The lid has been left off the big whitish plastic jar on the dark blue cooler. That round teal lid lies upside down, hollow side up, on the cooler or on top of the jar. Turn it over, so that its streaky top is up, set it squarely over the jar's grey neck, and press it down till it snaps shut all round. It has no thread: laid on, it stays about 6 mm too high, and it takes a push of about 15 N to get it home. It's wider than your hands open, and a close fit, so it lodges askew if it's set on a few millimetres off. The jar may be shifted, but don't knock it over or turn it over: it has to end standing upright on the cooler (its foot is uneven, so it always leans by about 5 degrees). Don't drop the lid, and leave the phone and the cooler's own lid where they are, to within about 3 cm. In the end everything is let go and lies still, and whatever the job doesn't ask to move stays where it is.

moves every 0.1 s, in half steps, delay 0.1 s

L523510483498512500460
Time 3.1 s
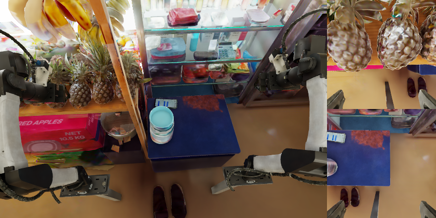C558 R599633361498587549600499506093 L393633349498587549600501503093

L547518466496524501460
L560522455496530501476
L570518449498536501500
L571518445498538500500
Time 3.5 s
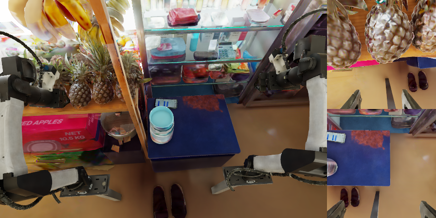C558 R599633361498587549600499506093 L399637345502588547600501494051

L566520450496536499500
L568524449494538499500
L570526449494538499500
L568526451494536499500
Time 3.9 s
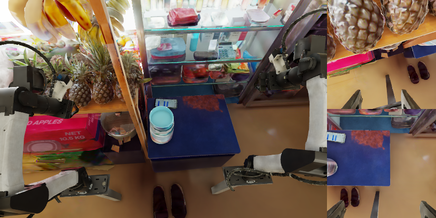C558 R599633361498587549600499506093 L409640337510589544597502475050

L570526451494538501500
L571528454493538502500
L559526461495532503500
L556528466494530507500
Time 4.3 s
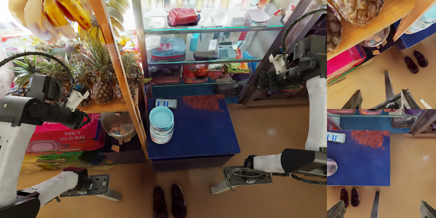C558 R599633361498587549600499506093 L423645329520591537587501451050

L559530471494530509500
L548524481496524507500
L550528490496526509500
L557532495497528512500
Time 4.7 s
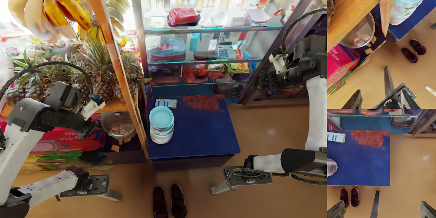C558 R599633361498587549600499506093 L431649324521593530577503436050

L548526499498524508500
L551528502500526510500
L554530507499528512500
L570538509498540518500
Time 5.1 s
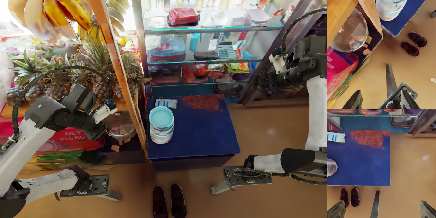C558 R599633361498587549600499506093 L439654323521595524566505425050

L573544514497542520500
L571542520499544520500
L573536520502546519500
L574532524503546519500
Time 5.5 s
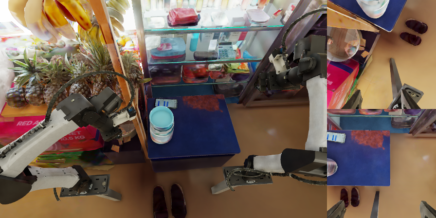C558 R599633361498587549600499506093 L451662324514598514547506412050

L580528528504548517500
L579530532504548517500
L576532533502548517500
L553522526503536513500
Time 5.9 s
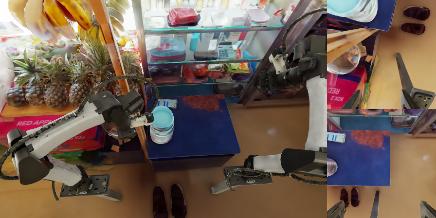C558 R599633361498587549600499506093 L463670327506599510524508403050

L553524527501534511500
L554526530501536513500
L556528530501534513500
L555538536499532512500
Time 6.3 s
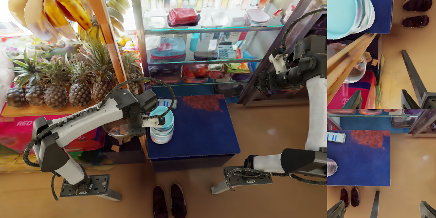C558 R599633361498587549600499506093 L473676332500600508505508400050

L550540541499530512500
L550538547500528510500
L538530536500522508500
L529528532500520508500
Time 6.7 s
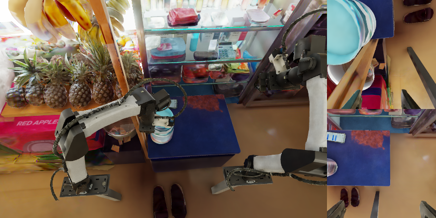C558 R599633361498587549600499506093 L480683338497600507493507400050

L524522529501516506500
L524520529501514506500
L519520523498512508500
L516518518499510506500
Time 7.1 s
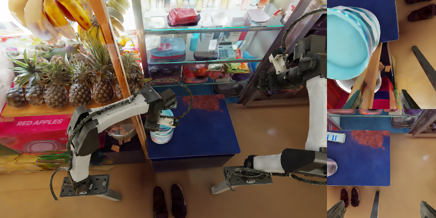C558 R599633361498587549600499506093 L485687343495600508485507401050

L511514515499510506500
L506512510499508506500
L507510512499508506500
L507512512498506508500
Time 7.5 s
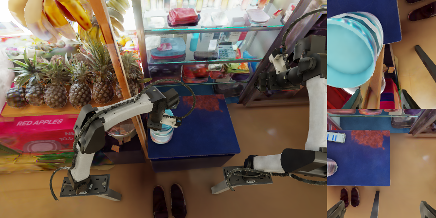C558 R599633361498587549600499506093 L487689344495600508482507402050

L505514512496506507500
L501512506496504507500
L494508501496504507500
L492504500497502505500
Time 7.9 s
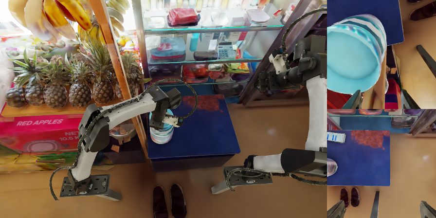C558 R599633361498587549600499506093 L489691346494599508479507402050

L492502500497502505500
L494502501
L494502501
L494502499
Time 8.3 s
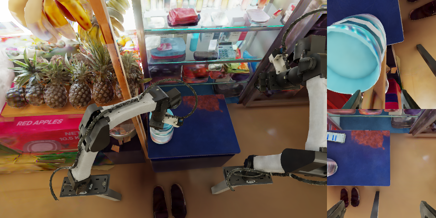C558 R599633361498587549600499506093 L489691346494599508479507403050

L494504499
L497502497
hold
hold
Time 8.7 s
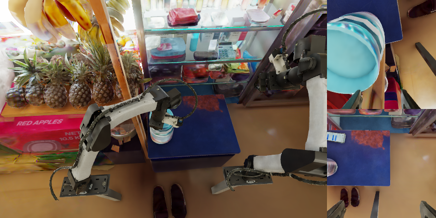C558 R599633361498587549600499506093 L488691346492599507478505403050

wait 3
L503526505
L506546510
L505560512
L502562509
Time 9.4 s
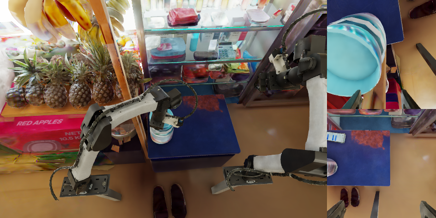C558 R599633361498587549600499506093 L489693347492599507478505403050

L501552506
L503542505
L501536502
L500534500
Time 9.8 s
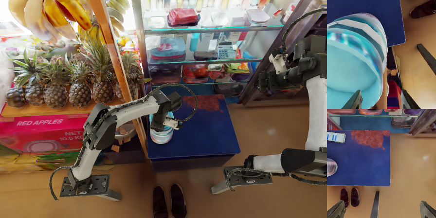C558 R599633361498587549600499506093 L489701348492599507478505403050

L498532500
L498532500
L497532497
L495530497
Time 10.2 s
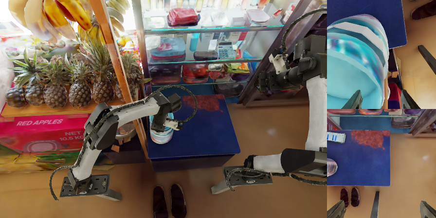C558 R599633361498587549600499506093 L490703348492599507478506403050

L495526497
L497518497
L495516497
L495514497
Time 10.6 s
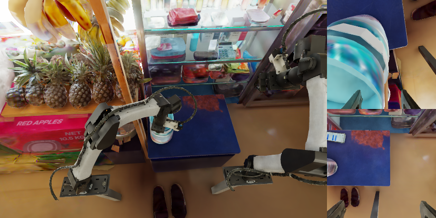C558 R599633361498587549600499506093 L490705348492599508478506403050

L493514496
L495512497
L497506497
hold
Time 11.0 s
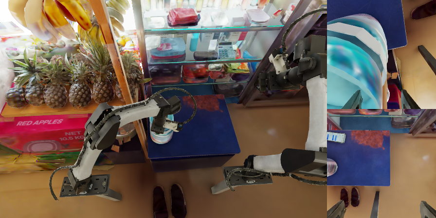C558 R599633361498587549600499506093 L489707348492599507478505403050

hold
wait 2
R500500500500500500492 L500500500500500500492
R500500500500500500492 L500500500500500500492
R500500500500500500485 L500500500500500500484
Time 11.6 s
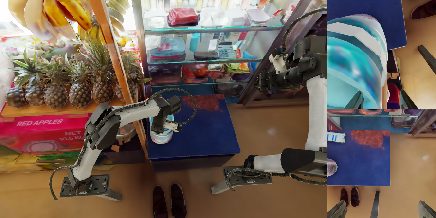C558 R599633361498587549600499506087 L489707348492599507478505403045

R500500500500500500489 L500500500500500500484
R500500500500500500494 L500500500500500500484
L500500500500500500484
L500500500500500500485
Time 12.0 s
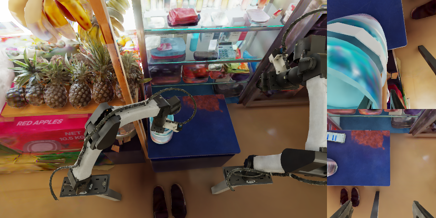C558 R599633361498587549600499506075 L489707348492599507478505403021

L500500500500500500488
L500500500500500500491
L500500500500500500495
hold
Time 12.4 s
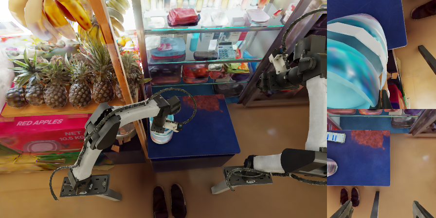C558 R599633361498587549600499506075 L489707348492599507478505403004

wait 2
L506470501505500497497
L512440503507502496497
L517412504510504494497
L519414507510502492497
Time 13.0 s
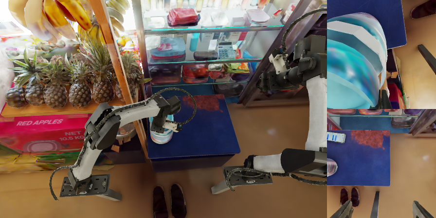C558 R599633361498587549600499506075 L489706348491599507478505403004

L527410509521508482497
L533412506532514477497
L543412509542518471497
L554414515548520464497
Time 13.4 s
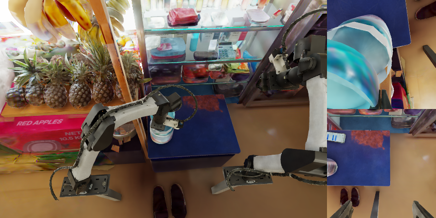C558 R599633361498587549600499506075 L491698349495599514475513404004

L560424523551520461497
L561432529553520460497
R472500495500490502500 L566432533554520458497
R443498488501480506500 L572426534556522456497
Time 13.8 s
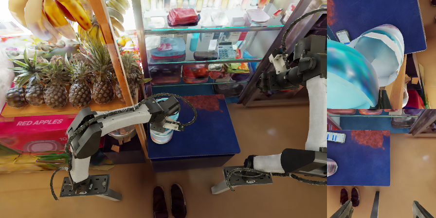C558 R599633361497587549600499507075 L495694349511593534467536413003

R420498482500470508500 L576420535557522454497
R411498476500468510500 L576416533559522453497
R410500472499468512500 L576412533559520451497
R409500469499468512500 L576408533560520449497
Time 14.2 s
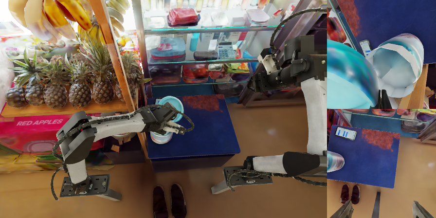C558 R588633360489587549598501521075 L500693351525584549464555424003

R411502470497470514500 L578402534560520449497
R411500470497470514500 L579398532560522447497
R410500472497470514500 L579392530561522445497
R412500472497470514500 L576388525559522444497
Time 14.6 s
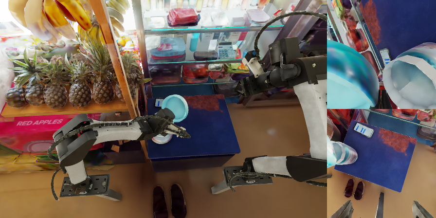C558 R572633356475586544591505541075 L507692354544565562466576444003

R412500474499470514500 L577386523559522444497
R411500476499470514500 L575392521559524444497
R411500478499470514500 L572406516558524448497
R410498480499468514500 L567416510556524450497
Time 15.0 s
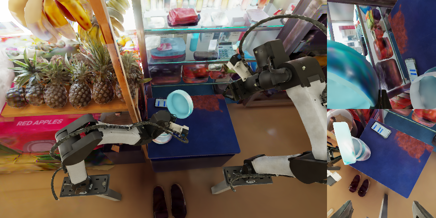C558 R560632353465585540583509554075 L513685357558543569475590464003

R415500485497470512500 L560414509553524451497
R422502489497474512500 L552408507551522453497
R434498490500480510500 L545406503546520456497
R456492493500486510500 L531412501534514463497
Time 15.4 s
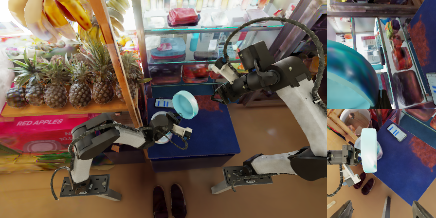C558 R547633350456584532572513568075 L522684359571519568486598487003

R463492493500488508500 L525416500529512466497
R466492496500490508500 L525418500527512467497
R462490495500488508500 L524426502526512469497
R466490496500490508500 L522434501523510473497
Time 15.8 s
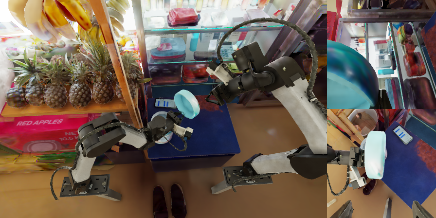C558 R543633349453583530569514571075 L523681359574510566492600495003

R468490496500490508500 L522432501523510473497
R468490494500490508500 L521428499523508473497
R470490495500490508500 L520428501521508472497
R470490495500490508500 L518432500521508474497
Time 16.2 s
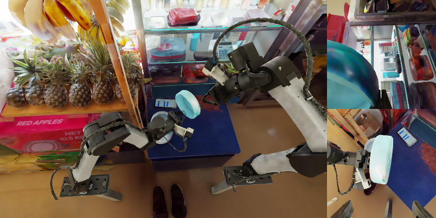C558 R540633348451583527566515574075 L525680359577503564496600501003

R479490495501494506500 L514436501516506477497
R483490496501494506500 L513438499514506479497
R486490497501496506500 L511442499513504481497
R488490499501496504500 L511442499511504480497
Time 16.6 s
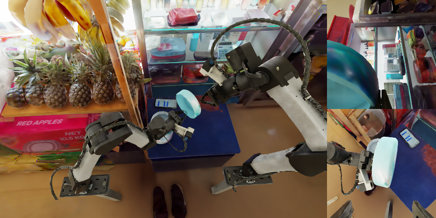C558 R538633348450582526564515575075 L526679360578499563498600504003

R488490499 L511446499511504482497
R490490498 L511448499511504482497
R493494496 L509454498508504483497
R494496499 L504470499507502489497
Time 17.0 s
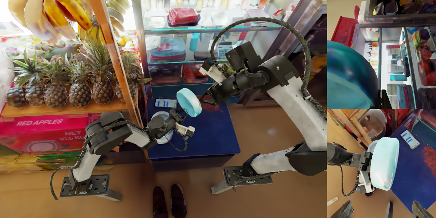C558 R537632348448582526563516576075 L527674360578492562504600508003

R496498499 L500486498501502494497
hold
hold
L500504502
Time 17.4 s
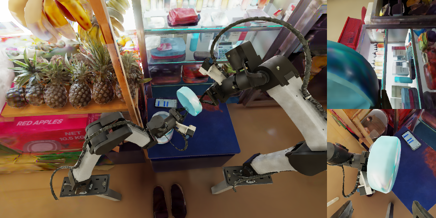C558 R536632348447581526563517576075 L528672360578489561507599509003

L500504502
L500504502
hold
hold
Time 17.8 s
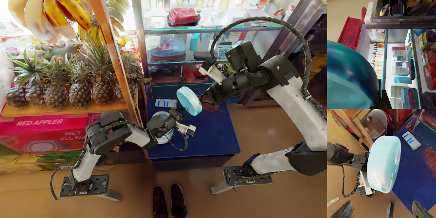C558 R536632348447581526563517576075 L528672360578489561507599509003

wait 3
R487520503500502500500
R474536504500504498500
R476538504
R483534510502506499500
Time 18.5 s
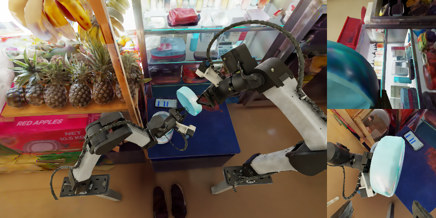C558 R533636347447582523561517577075 L528672360578489561507599508003

R487526518506508499500
R488528516504508499500
R489522512504506499500
R493516513504506499500
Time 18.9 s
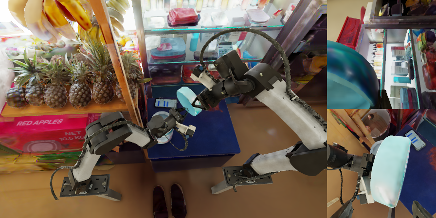C558 R530640348448582524562517577075 L528672360578490561507599508003

R495518513504506499500
R497520514503506497500
R497522512503506497500
R497522512503506497500
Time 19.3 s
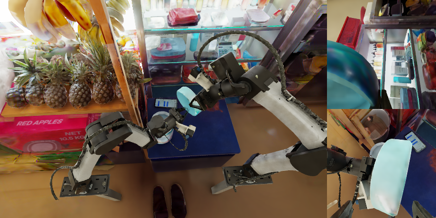C558 R528642349447581526562516576075 L528672360578490561507599508003

R500522510501506496500
R502516509501506496500
R504510509
R504512507
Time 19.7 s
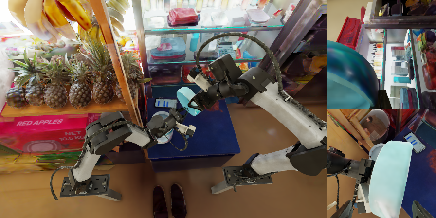C558 R527643350447581527563516576075 L528672360578490561507599508003

R507512506
R507512506
R505510503
R503506503
